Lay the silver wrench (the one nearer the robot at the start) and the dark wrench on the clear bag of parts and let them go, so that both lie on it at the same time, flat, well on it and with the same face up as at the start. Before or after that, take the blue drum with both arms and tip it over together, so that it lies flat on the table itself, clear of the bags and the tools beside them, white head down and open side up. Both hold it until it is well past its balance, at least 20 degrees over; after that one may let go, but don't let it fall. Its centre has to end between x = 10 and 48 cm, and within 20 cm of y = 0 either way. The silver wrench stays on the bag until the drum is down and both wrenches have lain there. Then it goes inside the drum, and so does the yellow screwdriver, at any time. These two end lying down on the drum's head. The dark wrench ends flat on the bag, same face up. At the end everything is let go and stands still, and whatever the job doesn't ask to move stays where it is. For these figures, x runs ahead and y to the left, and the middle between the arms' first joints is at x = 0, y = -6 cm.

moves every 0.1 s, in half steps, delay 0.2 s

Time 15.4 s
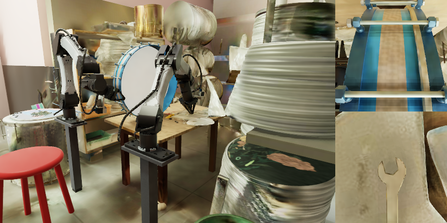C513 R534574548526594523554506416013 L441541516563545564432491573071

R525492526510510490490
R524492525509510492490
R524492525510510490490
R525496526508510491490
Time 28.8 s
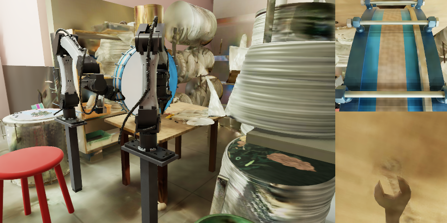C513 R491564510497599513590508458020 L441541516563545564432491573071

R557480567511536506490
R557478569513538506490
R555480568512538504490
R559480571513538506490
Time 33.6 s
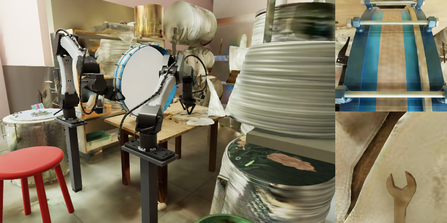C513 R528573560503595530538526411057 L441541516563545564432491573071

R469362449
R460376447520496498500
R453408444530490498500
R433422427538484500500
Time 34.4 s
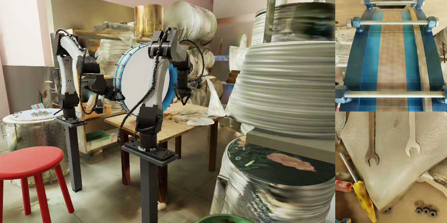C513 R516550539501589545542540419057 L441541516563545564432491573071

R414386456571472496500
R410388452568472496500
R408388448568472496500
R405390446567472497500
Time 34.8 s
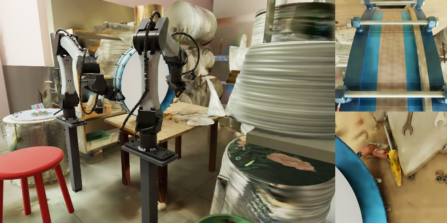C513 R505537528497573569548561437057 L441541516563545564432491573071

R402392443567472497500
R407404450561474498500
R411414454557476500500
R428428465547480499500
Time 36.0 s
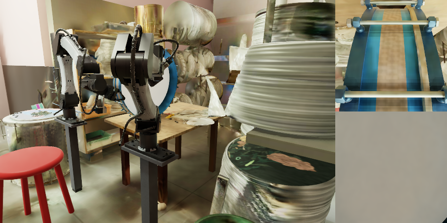C513 R468512508468507595558581513057 L441541516563545564432491573071

R442422466570484503500
R450422467573484502500
R444418483562488504500
R435414494550492502500
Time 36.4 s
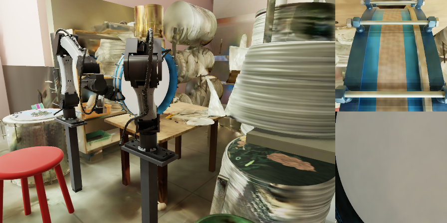C513 R459506506460485590555575537057 L441541516563545564432491573071

R445410491543496501500
R465402508537502502500
R483412525530506504500
R481432533522504502500
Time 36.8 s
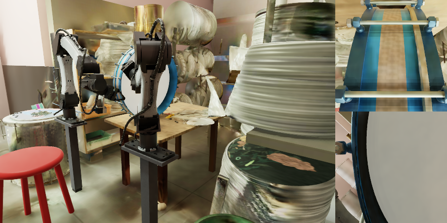C513 R449500510455474585553570549057 L441541516563545564432491573071

R484450520517502501500
R484454510516502503500
R486454504516500503500
R485456506514500501500
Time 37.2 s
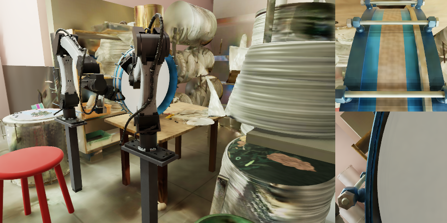C513 R447497517456472586553569549057 L441541516563545564432491573071

R489458504514500501500
R487460500514500501500
R488462498513498500500
R487464497513498500500
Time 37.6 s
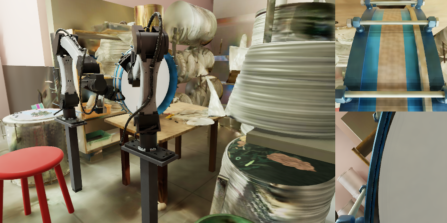C513 R446496520457472586553568550057 L441541516563545564432491573071

R488462498512498502500
R488468496512498502500
R490470490512498502500
R491472485512498502500
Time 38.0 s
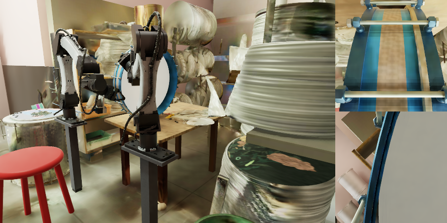C513 R445494522457471585553568550057 L441541516563545564432491573071

R493470484512498502500
R493470484512498502500
R493470484512498502500
R493470484512498502500
R493470484512498502500
R493470484512498502500
R493470484512498502500
R497474485510500500500
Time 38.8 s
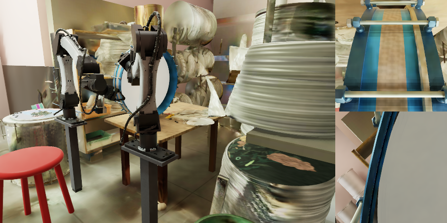C513 R444494522457471585553568550057 L441541516563545564432491573071

R500478487508500499500
R502482491506500499500
R502486491
R502488491
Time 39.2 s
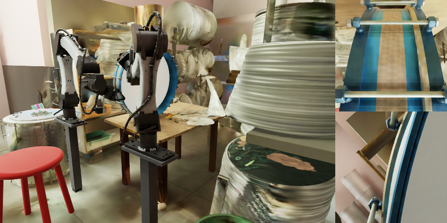C513 R443492521456468584553567552057 L441541516563545564432491573071

R501488493
R501490493
R501490493
R501490493
R501490493
R501490493
R501490493
R501492493
R501496496
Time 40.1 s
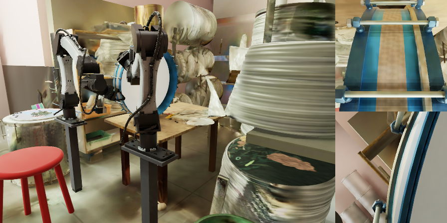C513 R444491521456467584553566553057 L441541516563545564432491573071

hold
R499504502
R499506502
R499506502498500499460
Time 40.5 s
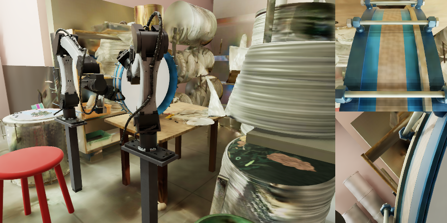C513 R444490520457466584553566554057 L441541516563545564432491573071

R499506502498500499460
R499506502498500499460
R496500499499496502480
R496502499495494509483
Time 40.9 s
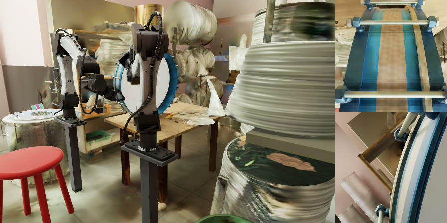C513 R444490521457467584557562554017 L441541516563545564432491573071

R496504499494494511484
R496504499494494511484
R496504499494494511490
R496504499494494511490
R489496514489490501490 L508490499493498489490
R483490530485488493490 L517480495486496479490
R476492545474486481490 L528478494476492470490
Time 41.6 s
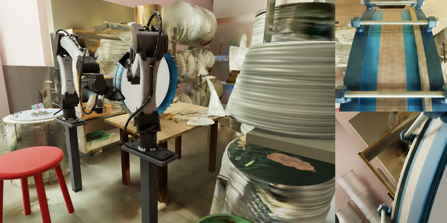C513 R444490521457467584558561554017 L441541516563545564432492573071

R473498553468484476490 L540480489468488464490
R470510550466484469490 L545486485466488459490
R465518546465482467490 L547488484464488458490
R460530540467482465490 L546494481464488455490
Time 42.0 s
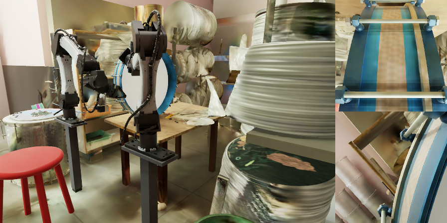C513 R441489528450483585561563549017 L443539517564544562428508569071

R458538536464482465490 L545496480464488455490
R455542530470484468490 L535498482467488458490
R453544523473484470490 L525500485471490463490
R455540517478486477490 L517500488477492468490
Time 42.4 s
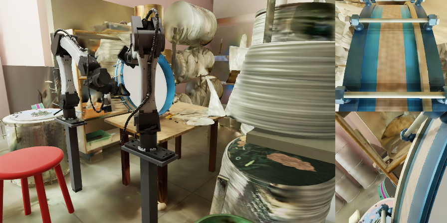C513 R436493535442506581568559544016 L447540517568541561427531561071

R467532509483490483490 L514498489483494476490
R477526510485494493490 L509498489485496480490
R482522509487498500490 L506498489489498486490
R484520510486500504490 L503500490487498487490
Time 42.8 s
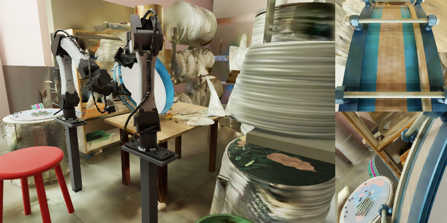C513 R430498538439519577572554543016 L448541517570539560429545554071

R487520513485502506490 L502500488489498488490
R489518514484502507490 L502500488488498490490
R490518515483504512490 L500502490488500490490
R492518516481506513490 L499504489489500491490
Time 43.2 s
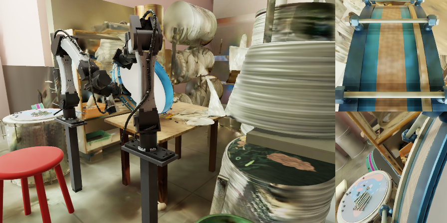C513 R428500539438521576573553544016 L448542517570538560430549552071

R496514515481506513490 L500504487491502492490
R501510511483508515490 L501502486491502495490
R505506509485508516490 L501502486494502498490
R509504508485508516490 L501502486
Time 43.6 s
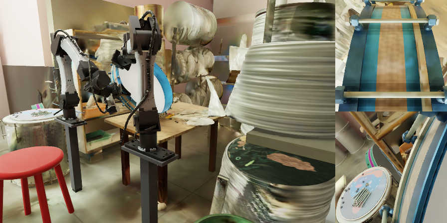C513 R426502540438523575573552544016 L448542517571537560431553549071

R509504508485508516490 L501502486
R509504508485508516490 L504500485494504498490
R508504506485508516490 L504500485494504498490
R508504506485508516490 L501500486496504499490
R509504508485508516490 L501502486
R509504508485508516490 L501502486
R509504508485508516490 L501502486
R508504506485508516490 L501502486
R508504506485508516490 L501502486
R508504506485508516490 L503502487
R509504508485508516490 L503502490
R509504508485508516490 L503502490
R509504508485508516490 L503502490
R508504506485508516490 L502502491
R508504506485508516490 L502502491
R508504506485508516490 L502502491
R509504508485508516490 L502502491
R509504508485508516490 L502502491
R509504508485508516490 L502502491
R508504506485508516490 L502500491
R508504506486508517490 L501502493
R505502507486508517490 L501502496
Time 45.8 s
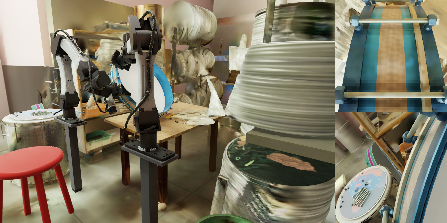C513 R426502540438524575573552544016 L448542517571537560431554549071

R505502507486508517490 L501502496
R505502507486508517490 L501502496
R506512515487508516490 L503490503499496494523
R505524522490508512490 L505478509499492489523
R504524521490506512490 L485468490499498489521
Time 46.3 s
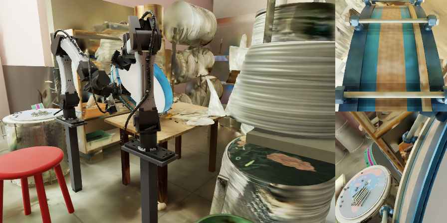C513 R425502540438524575573552544016 L448542517571537559431554549071

R506520518490508512490 L464458471499504489500
R508518522487508513490 L447450452496512489500
R505518525484508513490 L439444448495516491500
R493524531478504511490 L437452441491522492500
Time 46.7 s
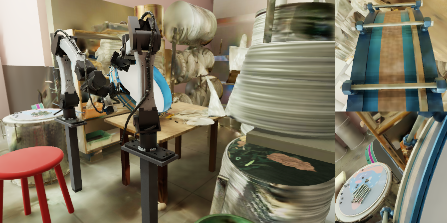C513 R424504541437525573573551546016 L444541510576537554435556552092

R483528530474500510490 L436462433488530498500
R466536529470494509490 L431470429485534503500
R454540525467490506490 L430476425482536509500
R441546519464486507490 L426480427481536513500
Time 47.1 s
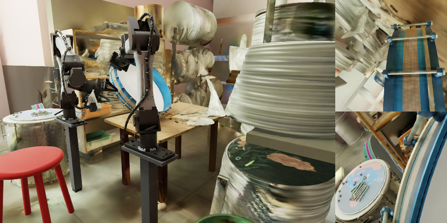C513 R421506544437531571574552544016 L433536496584539536447559561092

R430546510462482508490 L423486430481536518500
R425542501463480511490 L418494439483534525500
R423534497464478512490 L413498445484532529500
R421522495463478517490 L410502452487530536500
